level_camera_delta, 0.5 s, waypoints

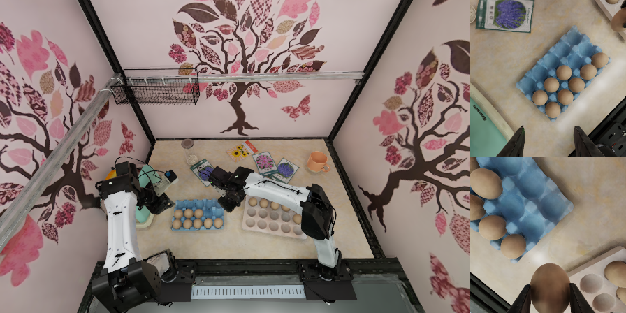R -30 757 361, -16 98 11, 68 3 73, 37. L -267 668 338, 33 88 34, 72 0 -70, 50. Camera 888, -1 77 64, 100 1 0

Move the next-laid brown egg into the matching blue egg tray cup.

R416511504504503504496 L500500500500500500499
